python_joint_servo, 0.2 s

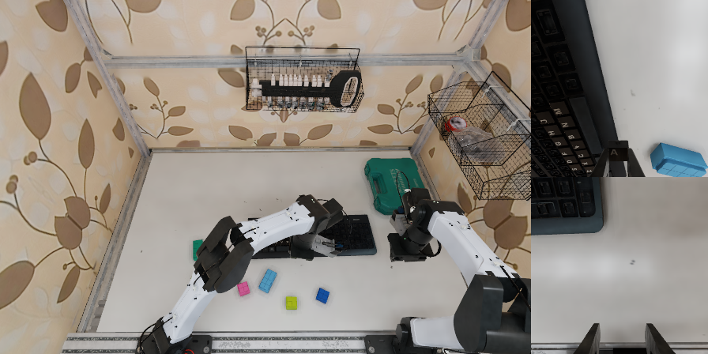R joints -5 79 57 -67 1 -4, 219 -326 103, -1 0 -100, -1 -100 0, 35. L joints -55 129 109 -73 -5 41, 254 -37 65, 4 9 -100, -99 12 -3, 14. Camera -123 52 905, 63 1 -78, 0 -100 -1
right.servo_j([-0.085, 1.386, 0.988, -1.177, 0.012, -0.074])
right.gripper.move(0.035)
left.servo_j([-0.966, 2.255, 1.909, -1.267, -0.093, 0.713])
left.gripper.move(0.014)

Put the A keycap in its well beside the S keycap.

right.gripper.move(0.036)
left.servo_j([-0.924, 2.207, 1.839, -1.210, -0.137, 0.483])
left.gripper.move(0.000)
